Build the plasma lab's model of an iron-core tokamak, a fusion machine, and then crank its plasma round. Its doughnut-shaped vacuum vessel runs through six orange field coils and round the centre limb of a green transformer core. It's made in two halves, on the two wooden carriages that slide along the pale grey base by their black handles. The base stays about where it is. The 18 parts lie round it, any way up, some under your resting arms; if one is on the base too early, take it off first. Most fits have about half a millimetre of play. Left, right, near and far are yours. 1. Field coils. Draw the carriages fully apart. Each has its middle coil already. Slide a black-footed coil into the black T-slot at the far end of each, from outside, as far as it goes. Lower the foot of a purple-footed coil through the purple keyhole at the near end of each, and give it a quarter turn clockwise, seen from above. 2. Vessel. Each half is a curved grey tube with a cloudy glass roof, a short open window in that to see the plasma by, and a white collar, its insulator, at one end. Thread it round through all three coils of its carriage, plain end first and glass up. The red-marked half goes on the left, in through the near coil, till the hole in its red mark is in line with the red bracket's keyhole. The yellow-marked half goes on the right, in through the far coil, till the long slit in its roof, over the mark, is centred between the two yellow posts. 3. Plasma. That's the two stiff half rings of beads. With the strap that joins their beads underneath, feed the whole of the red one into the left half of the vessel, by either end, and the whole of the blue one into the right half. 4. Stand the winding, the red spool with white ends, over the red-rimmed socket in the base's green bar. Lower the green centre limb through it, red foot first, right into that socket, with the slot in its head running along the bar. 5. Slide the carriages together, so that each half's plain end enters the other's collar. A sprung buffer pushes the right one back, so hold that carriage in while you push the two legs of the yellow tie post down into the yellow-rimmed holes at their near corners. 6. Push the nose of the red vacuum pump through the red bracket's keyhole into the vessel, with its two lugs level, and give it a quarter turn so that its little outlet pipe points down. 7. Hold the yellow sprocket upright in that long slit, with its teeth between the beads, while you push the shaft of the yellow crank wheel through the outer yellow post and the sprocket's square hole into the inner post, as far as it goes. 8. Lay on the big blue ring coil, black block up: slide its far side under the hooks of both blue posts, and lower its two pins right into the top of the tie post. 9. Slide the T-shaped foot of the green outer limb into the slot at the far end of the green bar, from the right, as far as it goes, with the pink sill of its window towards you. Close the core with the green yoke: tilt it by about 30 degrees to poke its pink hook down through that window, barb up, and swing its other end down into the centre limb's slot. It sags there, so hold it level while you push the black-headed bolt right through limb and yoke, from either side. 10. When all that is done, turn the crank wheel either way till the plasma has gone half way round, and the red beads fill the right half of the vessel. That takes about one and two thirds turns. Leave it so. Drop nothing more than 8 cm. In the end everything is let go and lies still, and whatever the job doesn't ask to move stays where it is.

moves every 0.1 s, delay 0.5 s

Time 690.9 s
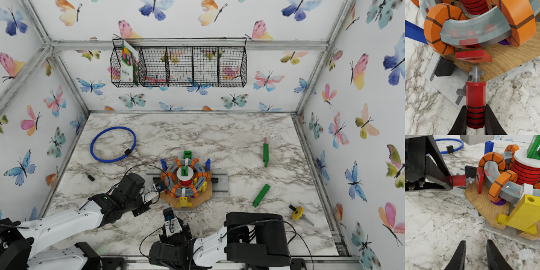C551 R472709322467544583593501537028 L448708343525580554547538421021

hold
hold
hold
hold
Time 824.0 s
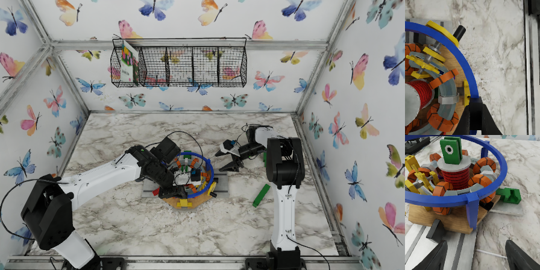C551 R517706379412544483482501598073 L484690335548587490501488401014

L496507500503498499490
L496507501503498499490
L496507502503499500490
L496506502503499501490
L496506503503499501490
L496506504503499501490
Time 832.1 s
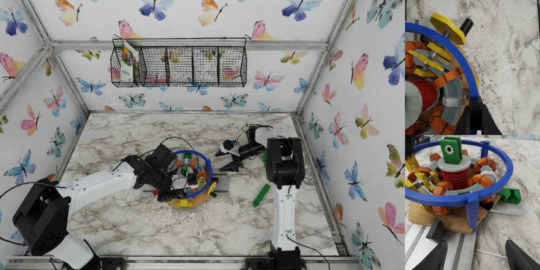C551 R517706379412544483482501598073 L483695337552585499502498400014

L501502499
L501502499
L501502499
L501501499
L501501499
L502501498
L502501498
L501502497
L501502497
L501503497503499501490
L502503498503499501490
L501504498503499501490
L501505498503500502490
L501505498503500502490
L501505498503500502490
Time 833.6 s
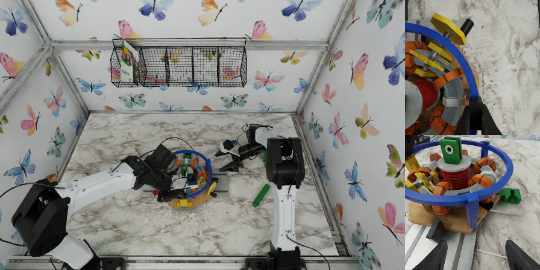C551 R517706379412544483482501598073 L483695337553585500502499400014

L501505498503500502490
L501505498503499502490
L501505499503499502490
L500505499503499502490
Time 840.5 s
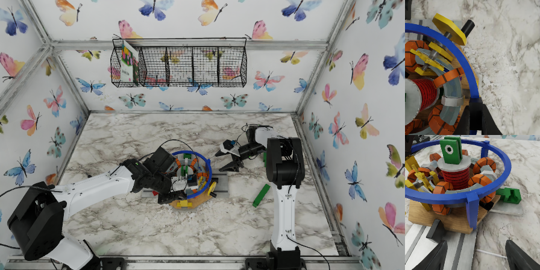C551 R517706379412544483482501598073 L483695336553585503506500400014

L500500500500503501490
L500499500500504501490
L500497500499504501490
L501497500499505501490
L501497500498506501490
L501497500498506500490
L501497500499506500490
L502497500499505499490
L502497500499504499490
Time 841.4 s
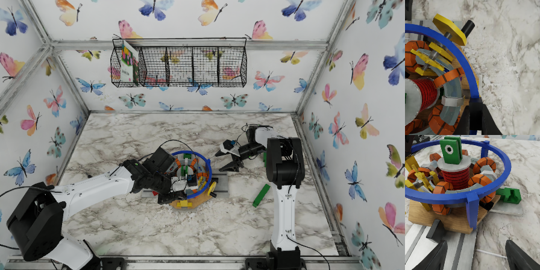C551 R517706379412544483482501598073 L483695336553585504506501400014

L503496500499503499490
L503494499498501498490
L503494498498501497490
L503494498498500497490
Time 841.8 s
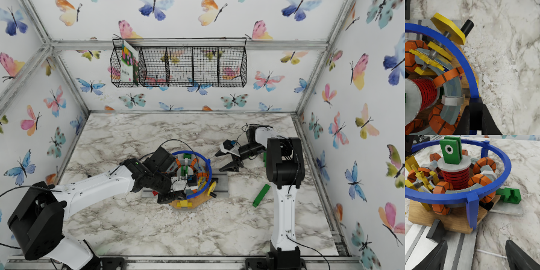C551 R517706379412544483482501598073 L482695336552585502503501400014

L504495498499500497490
L503495499
L503496499
L503496499
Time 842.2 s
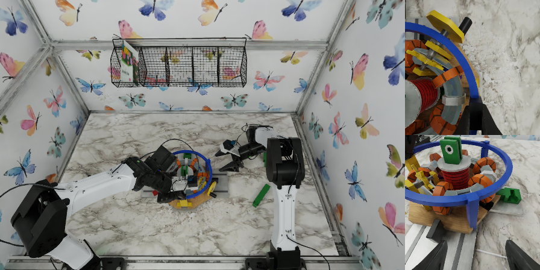C551 R517706379412544483482501598073 L482696336551586501501501400014

L503496499
L503496499
L503496499
L503496499
L503496499
L503497499
L502497500
L502497500
L502498500
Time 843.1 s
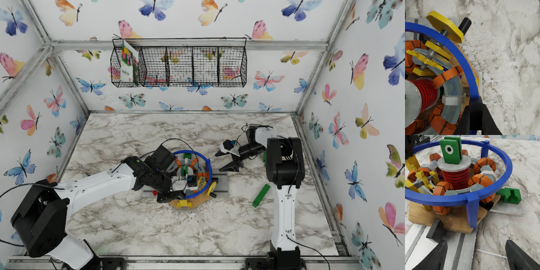C551 R517706379412544483482501598073 L482696336551586501501501400014

L502498500
L502498500
L502498500
L502498500
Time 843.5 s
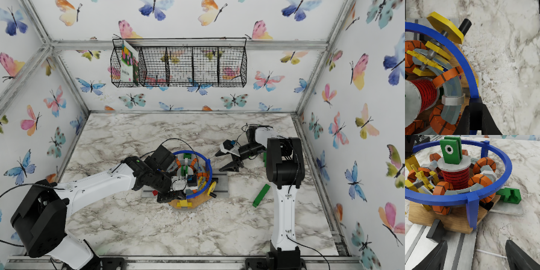C551 R517706379412544483482501598073 L482695336552586500501500400014

L502498500
L501498501
L501498501
L501498501
L502498500500501500490
L502499500
hold
L501500501501500501490
L501501501
L501502501502500501490
L500503502
L500504502503499501490
L500504502504499501490
L500505502504498501490
L499505503504499501490
L499505503504499501490
L499505504504499501490
L499505504504499501490
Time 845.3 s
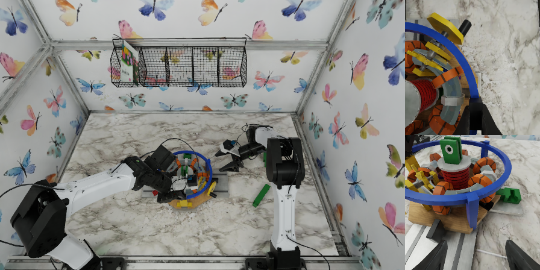C551 R517706379412544483482501598073 L483695336552586500502499400014

L499504504503499501490
L499503504
L499502504
L499502503
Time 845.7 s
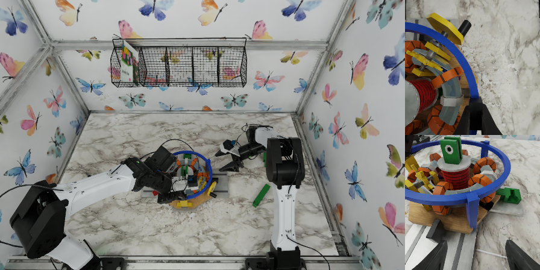C551 R517706379412544483482501598073 L483696336552586502503500400014

L499502503
L499501502
hold
hold
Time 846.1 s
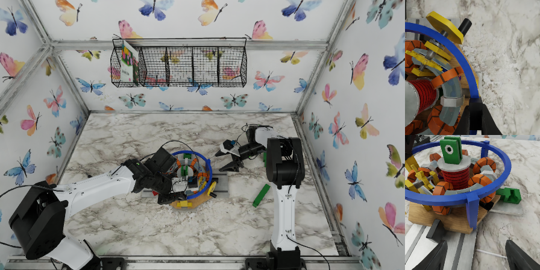C551 R517706379412544483482501598073 L483696336551586503503502400014

L500501501
L500502502
L500502501501500500490
L501502501
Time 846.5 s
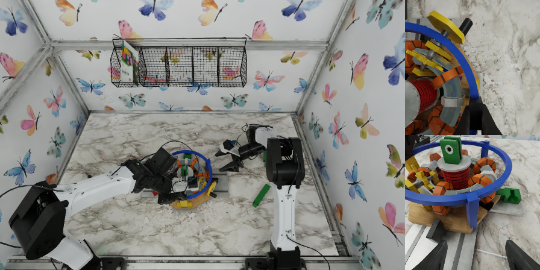C551 R517706379412544483482501598073 L483697336551586504503503400014

L501502501
L500502501
L500502501
L500502501
L500502501
L500502501
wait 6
L500501500500500500522
L499500500500500500522
L499501498499500501518
L493505489494500503500
L493505489494500503500
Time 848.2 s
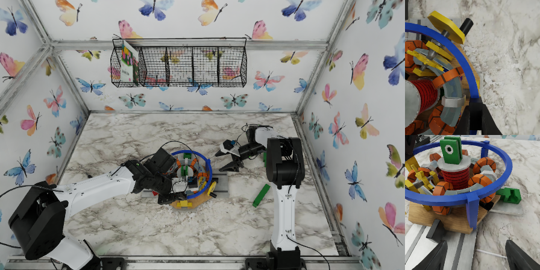C551 R517706379412544483482501598073 L483697336552585504503503400014

L493505489493499503500
L493505489493499503500
L494505489494499503500
L493505489494500503500
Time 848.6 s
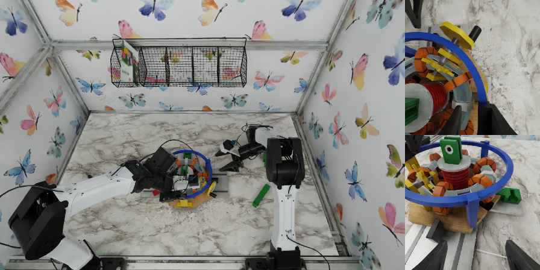C551 R517706379412544483482501598073 L484695339554584510503510400035

L493505490494500503500
L493505491494500503500
L495505491494500503500
L498504493496500502500
L499502496
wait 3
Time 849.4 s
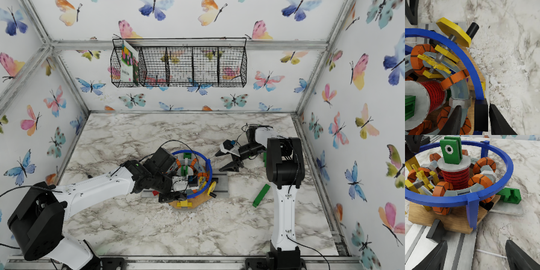C551 R517706379412544483482501598073 L483696338552585507503507400035

hold
hold
hold
hold
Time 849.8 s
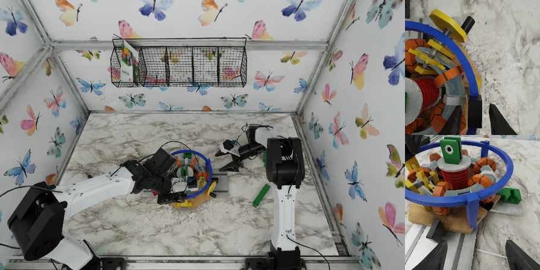C551 R517706379412544483482501598073 L482697337551586506503505400035

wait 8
R501500500498501499471 L500498501
R503501500496502498471 L499497501
R507502500491505495483 L496492500
R510503499487507492500 L494488499
R514504499482509490500 L487480500500499500500
R518504499480511488500 L480474502500498500500
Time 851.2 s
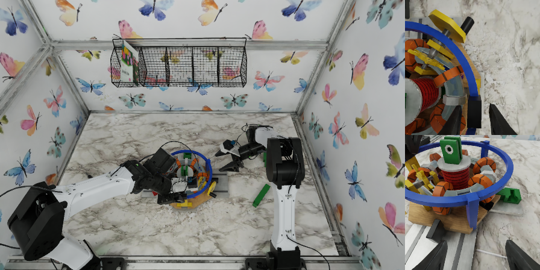C551 R517706379412544483482501598061 L482697336551586505503504400035

R519503499478512487500 L471470508500493500500
R519502499478513486500 L465472512499489501500
R514499500484509490500 L472482507498491502500
R513498499485509490500 L469487508498489502500
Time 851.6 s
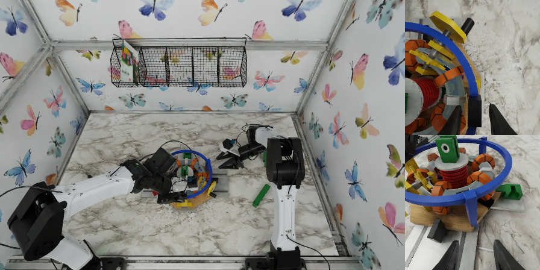C551 R518707379413547483486510599044 L482695337551586505504504400035

R514497499485509490500 L466489510497486503500
R513498499487509491500 L466489512498485502500
R515497500486510490500 L463486513498482503500
R516497500485511489500 L461485513498481503500
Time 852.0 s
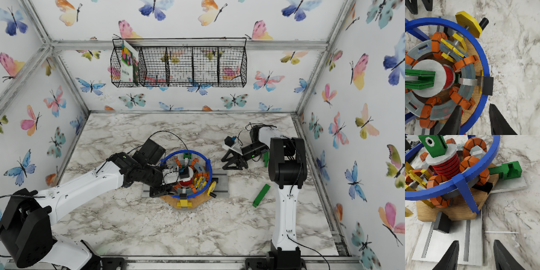C551 R524709378417553482499531595044 L474687342551585511514505401035

R514495500487509490500 L464487511499483503500
R515495499487510490500 L461487510499481503500
R516495499486511490500 L458487507498480503500
R514495499488510491500 L462488506498482503500
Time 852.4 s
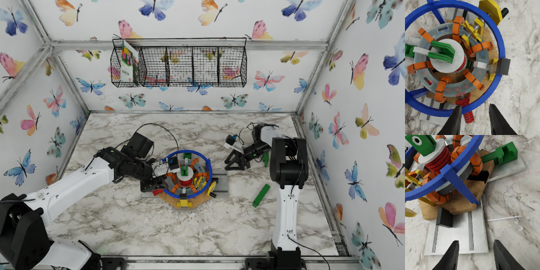C551 R527710377420557481510543590044 L465685346548586515526502404035

R515494499488510490500 L460487505499481503500
R516493499487511489500 L459487503498480503500
R514492500489509490500 L463489501498483503500
R516491499488511490500 L460488500498481503500
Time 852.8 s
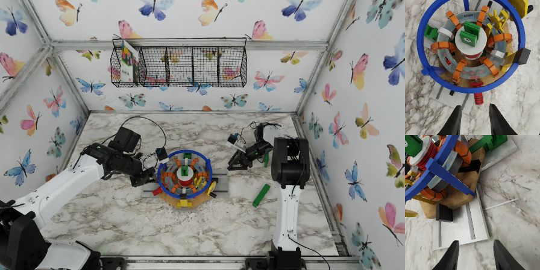C551 R531711376423561480522554581044 L454681350544587523544501410035

R517492499487512489500 L458488498498480503500
R515492498489510490500 L463490497498482503500
R516491498489511489500 L461488495498481503500
R517491498488512489500 L459488493498480503500
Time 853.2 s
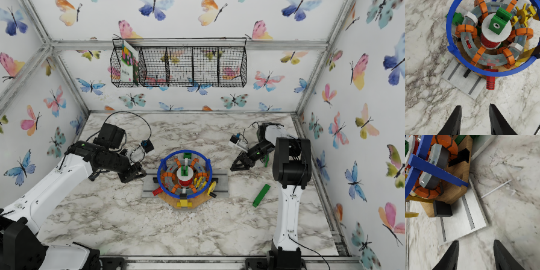C551 R534712375426564479533562572044 L444678353539588528558500419035

R515490499491510490500 L465490492498483503500
R517489499490511489500 L463489490498481503500
R518489498489512488500 L461488487497479503500
R515488499492510490500 L466490489497482503500
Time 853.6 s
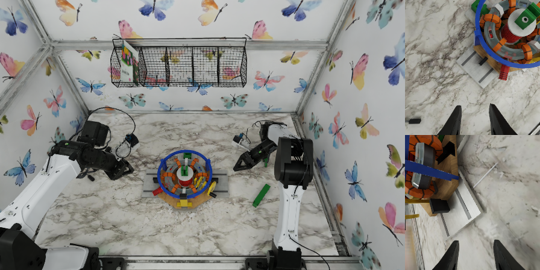C551 R538712374430567477546568558044 L432675354532588534573500432035

R517488498491512489500 L464489485498481503500
R519487498489513488500 L463490482497479503500
R516486499492510490500 L468492484497482503500
R517486498491512489500 L469491482497482502500
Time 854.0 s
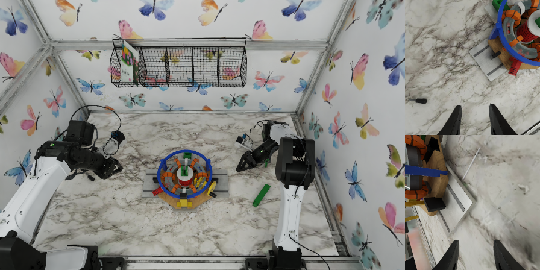C551 R541713373433570476556569545044 L423672353526589538583499445035

R519487496490513488500 L469491481497481502500
R521487495488515486500 L470492480497482502500
R523486495487517484500 L476492482498485503500
R524485495487517484500 L486495486498491502500
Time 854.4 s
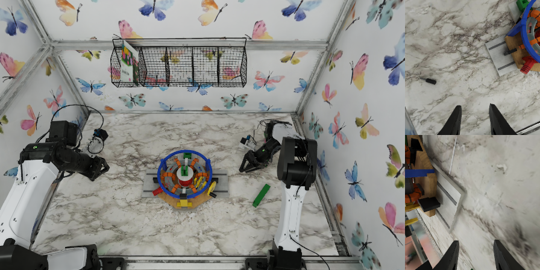C551 R546712372437573474568568528044 L411669350516590541594500465035

R524485494487518483500 L491498490498494502500
R525485493487518483500 L494499492499497502500
R525484492487518483500 L495498493499497502500
R525484493487518483500 L495498494499498502500
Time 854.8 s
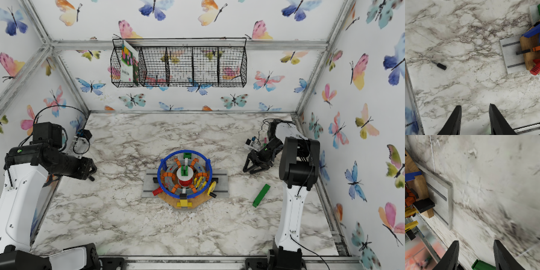C551 R551712370442576472577563509044 L403667347509590542598499480035

R525484492487518482500 L495498494499498502500
R524483492488518482500 L496498495
R524484490487519482500 L497498496
R525483490488519482500 L499499498
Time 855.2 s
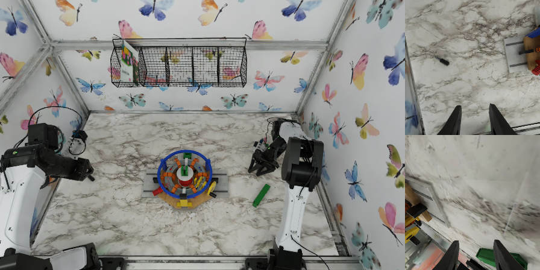C551 R556712368447579470584553489044 L402667346508591541598499482035

R526482490489519481500
R525482490489518481500
R524481490490518481500
R518483493493513485500
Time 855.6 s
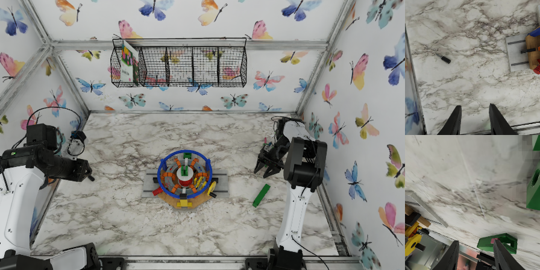C551 R561711366453582467587537468044 L401666345507591541599500484035

R515487492494510487500
R513491492495509489500
R511491493497506491500
R508493493499504493500
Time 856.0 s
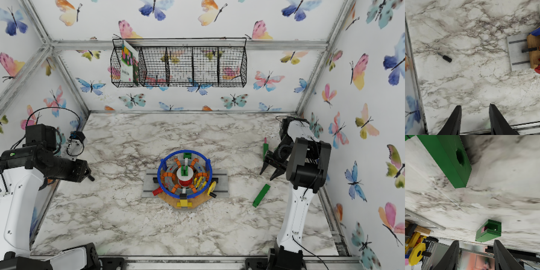C551 R568709363460584463583516446044 L401666344506591540599501484035

R505496493500502495500
R503498493501501496500
R503499497502501496500
R503499498503500496500
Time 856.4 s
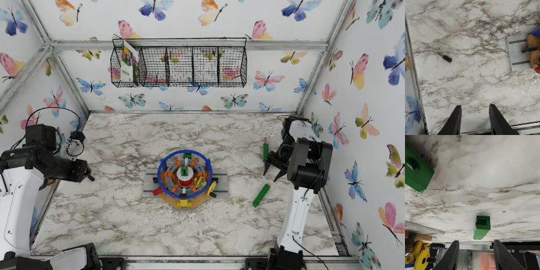C551 R570709362464585461579506439044 L401666344506591540599501484035

R503499500503500496500
R504497500503500496500
R505495501503500496500
R505493501503500496500
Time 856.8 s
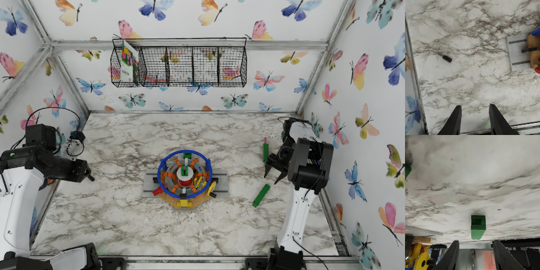C551 R570710359464584459577502436044 L401666344506591540599501484035

R505493501503499496500
R504493500503499496500
R504493500502499497500
R503496500
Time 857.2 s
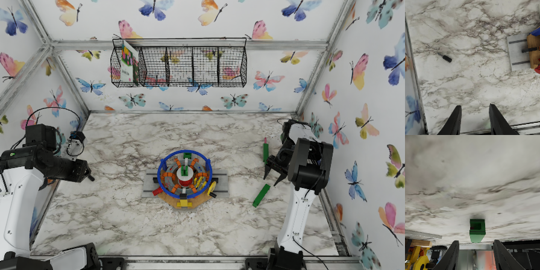C551 R570711359464584460576502436044 L401666344506591540599501484035

hold
hold
hold
hold
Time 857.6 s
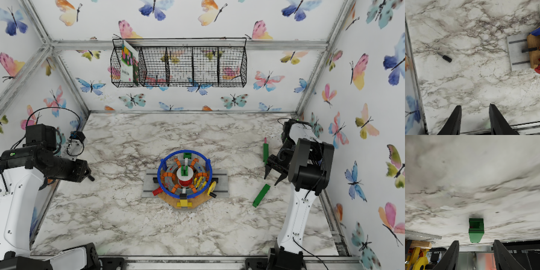C551 R571710359466586461577501436044 L401666344506591540599501484035

hold
R498503498
R496507496
R493512493
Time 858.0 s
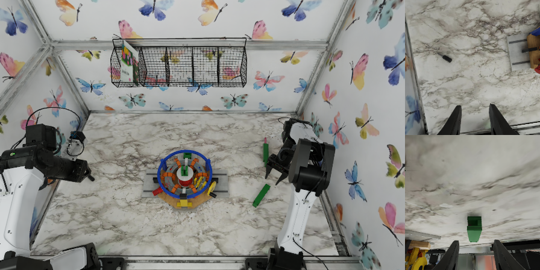C551 R571710359468586462577500436044 L401666344506591540599501484035

R491515492
R491514494
R492508499504500500500
R493507501504500500500
R493506502504500500500
R493507501
R492508500
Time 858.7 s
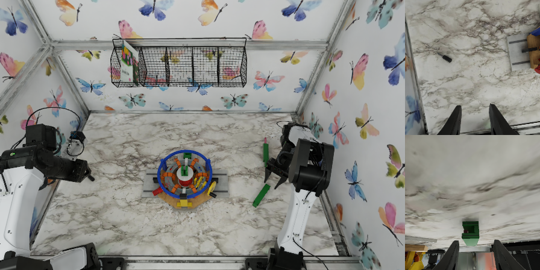C551 R570713355467585459577499436044 L401666344506591540599501484035

R493506500
R493505500
R493505500
R494503500
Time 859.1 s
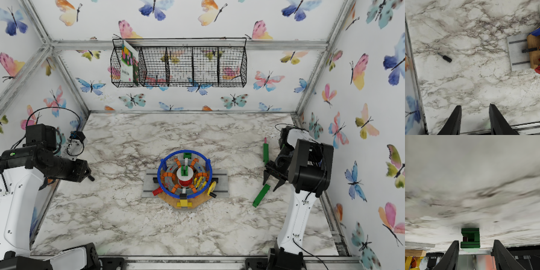C551 R569716354468586460577499436044 L401666344506591540599501484035

R494502501
R494500502
R494500502
R494500502
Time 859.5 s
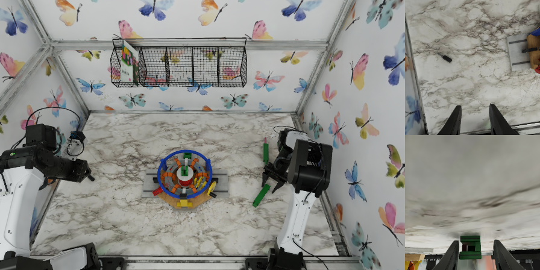C551 R568718353468586460577499436044 L401666344506591540599501484035

R495499501
R495499501
R496499501
R498500501
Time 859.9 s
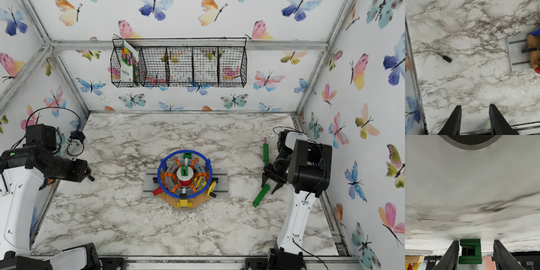C551 R568719353468586461577499436044 L401666344506591540599501484035

hold
hold
hold
R500500499500500500460
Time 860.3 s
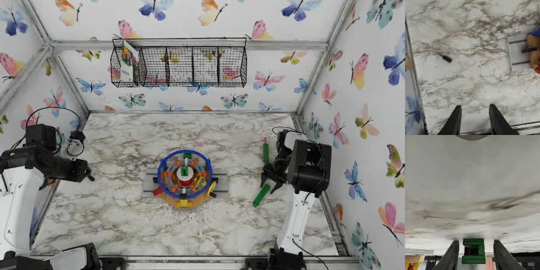C551 R567719354468587462577500436044 L401666344506591540599500484035

R501500499500500500460
R501500500500500500477
R501500500500500500479
R501500500500500500479
